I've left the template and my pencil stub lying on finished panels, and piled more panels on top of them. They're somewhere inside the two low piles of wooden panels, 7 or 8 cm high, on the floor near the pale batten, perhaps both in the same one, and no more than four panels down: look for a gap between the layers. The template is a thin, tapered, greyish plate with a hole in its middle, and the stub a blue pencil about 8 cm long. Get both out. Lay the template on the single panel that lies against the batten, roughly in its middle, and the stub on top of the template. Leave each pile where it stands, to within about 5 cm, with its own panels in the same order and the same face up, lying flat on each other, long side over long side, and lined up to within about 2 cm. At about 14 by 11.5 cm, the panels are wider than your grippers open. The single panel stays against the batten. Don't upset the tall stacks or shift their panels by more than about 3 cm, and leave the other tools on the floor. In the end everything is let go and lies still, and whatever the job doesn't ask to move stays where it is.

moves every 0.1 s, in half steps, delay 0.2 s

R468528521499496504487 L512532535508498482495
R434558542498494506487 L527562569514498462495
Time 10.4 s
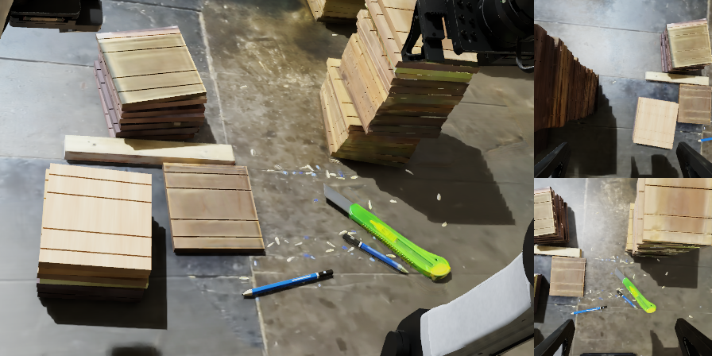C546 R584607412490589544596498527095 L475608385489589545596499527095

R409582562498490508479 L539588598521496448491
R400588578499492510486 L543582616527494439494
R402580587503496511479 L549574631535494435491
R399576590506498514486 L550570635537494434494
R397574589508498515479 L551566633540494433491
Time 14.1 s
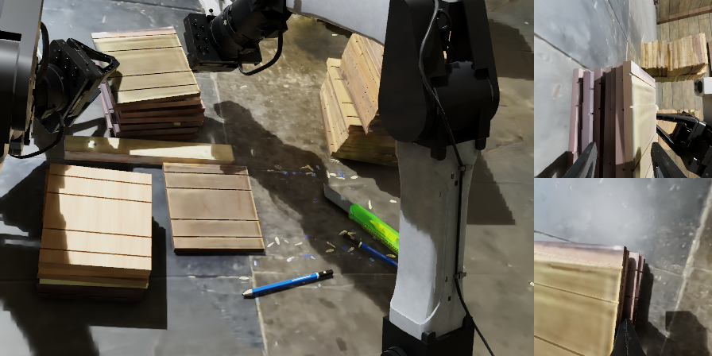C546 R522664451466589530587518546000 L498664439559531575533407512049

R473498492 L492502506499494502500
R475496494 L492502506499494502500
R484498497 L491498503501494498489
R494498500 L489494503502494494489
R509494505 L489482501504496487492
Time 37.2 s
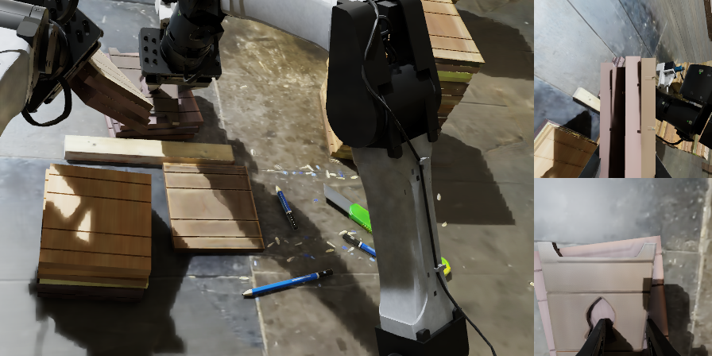C546 R516671448492594532597500524034 L488629404519565573550429550033

R511522499
R511522499
R511522499496502499483
R513522500496502499483
R511522497494502498489
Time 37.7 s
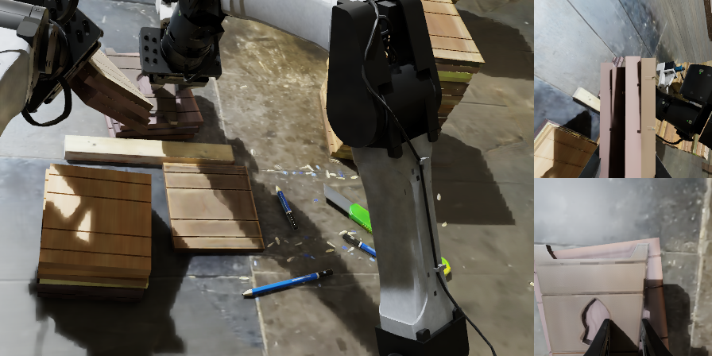C546 R516671448492594532597500524028 L488629404519565573550429550033

R511522497494502498489
R511522497494502498489
R514498496
R515474492
R524460476
R536446459
R550448434494504498490
R559450418
R554452421
R545456428505502506490
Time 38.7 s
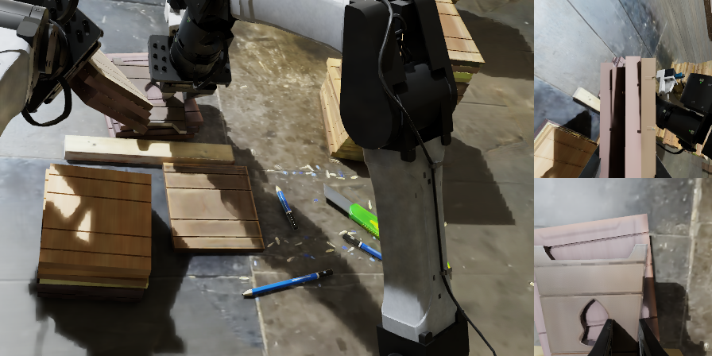C546 R521670442494596529597499523025 L488629404519565573550429550033

R539458435508502507490
R537460436510502507490
R520458456510502507490
R518460455510500507490 L513508527504508495490
R521460452512500508490 L526518552507516490490
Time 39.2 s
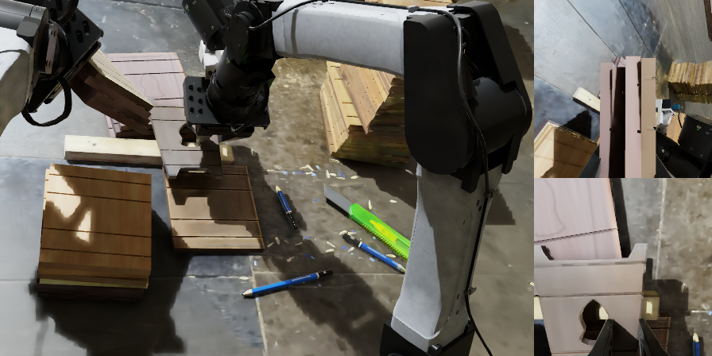C546 R533670425497597526598498521025 L488629404519565573550429550033

R534464437510502507490 L537526576510522487490
R525460453510502507490 L534522567510520488490
R519468466510502507490 L537512570515524486490
R516478469513502506490 L541502576519526485490
R521488458511500505490 L548504588522530484490
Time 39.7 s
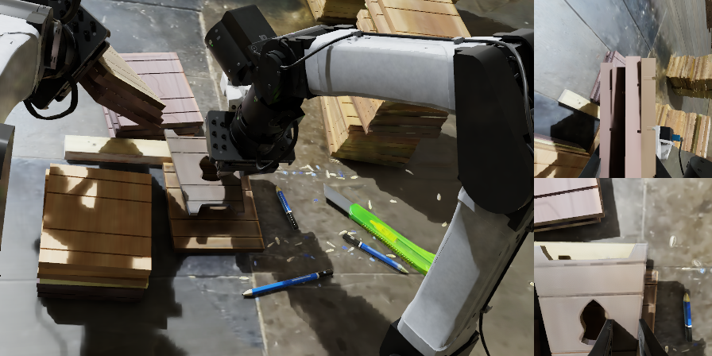C546 R540669412496597526598499521025 L492635412528564571549426547033

R514482469511500505490 L540498573521524488490
R504486489512500508490 L542494574521526486490
R495496503512502508490 L545490577524528484490
R496510501511500505490 L550496589524532482490
R494502505511500505490 L542498568521526486490
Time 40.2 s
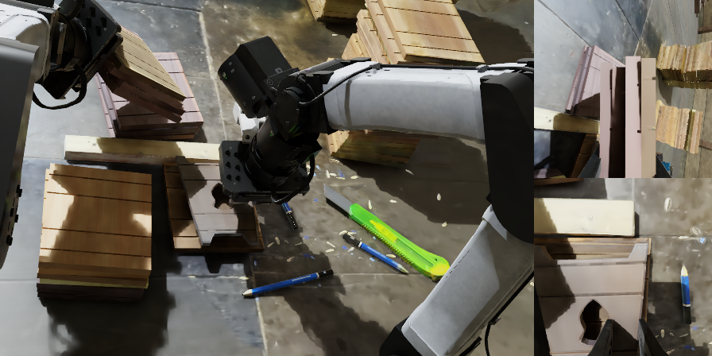C546 R545673404496597526598499521025 L498640425542557571547420537033

R491498510511500505490 L542504561520526483490
R487496515511500505490 L545508564522528482490
R490494513509500505490 L540504561520526483490
R491500510508500502490 L533514550518522483490
R493504508506500502490 L529518534517520480490
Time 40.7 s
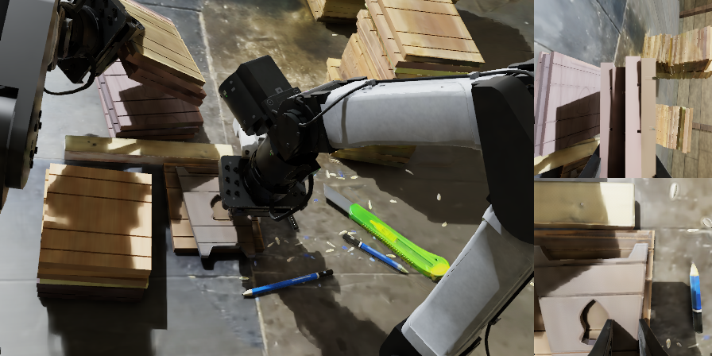C546 R546677403495596528598499520025 L504645438556547569543413524033

R493502508506500502490 L521522526517516480490
R494502506 L514530517515512479490
R493502508 L506530506514508481490
R493502508 L505532497512508483490
R494502506 L506536494509508486490
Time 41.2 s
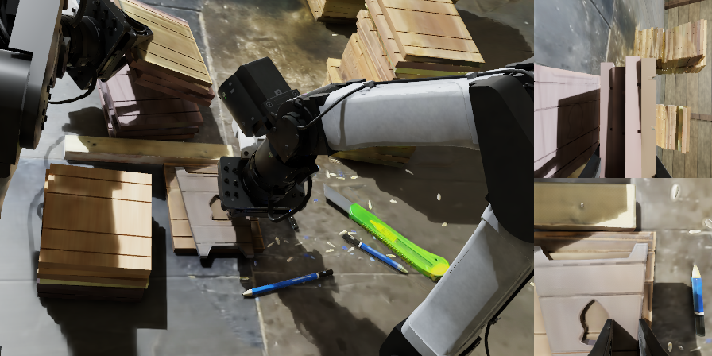C546 R545677404495596528598499520025 L507651444564536568535408516033

R494502506 L506530494505508489490
R494502506 L507526492505506491490
R494502506 L507524492503506490490
R494502506 L505530491503506490490
R494502506 L504536489500506492490
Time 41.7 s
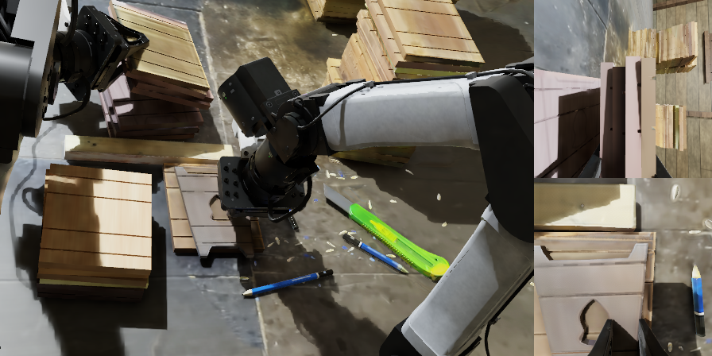C546 R545677404495596528598499520025 L506655445567528569529405511033

R494502506 L502540486499504491490
R494502506 L504536487498504493490
R494502506 L505528489500504494490
R494502506 L505524489499506496490
R494502506 L505520489499506497490
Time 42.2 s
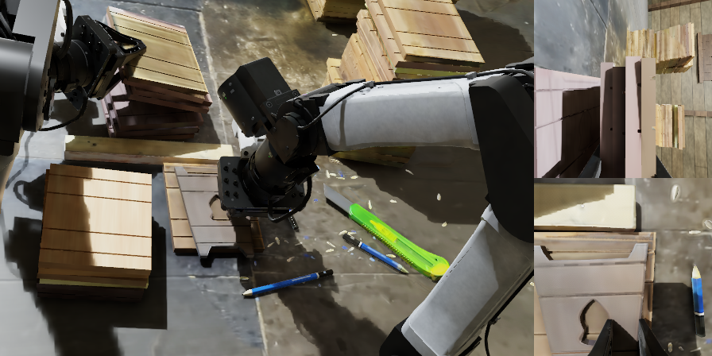C546 R545677404495596529598499520025 L506658444568525569526404509033

R494502506 L505522489497504497490
R494502506 L505524489
R494502506 L505524489
R494502506 L504524489496504499490
R494502506 L503518490
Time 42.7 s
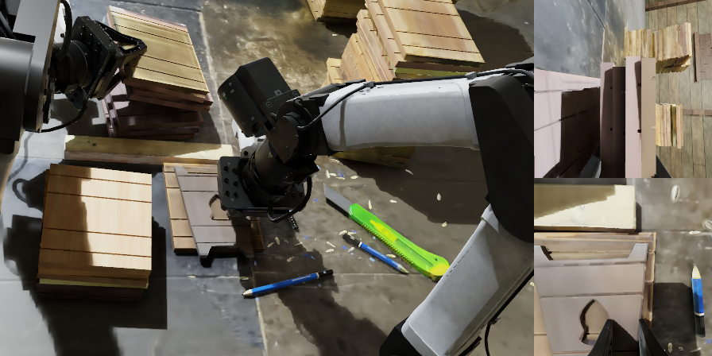C546 R545677404495596529598499520025 L506658444569523569525403508033

R494502506 L501506496
R494502506
R494502506
R494502506
R494502506
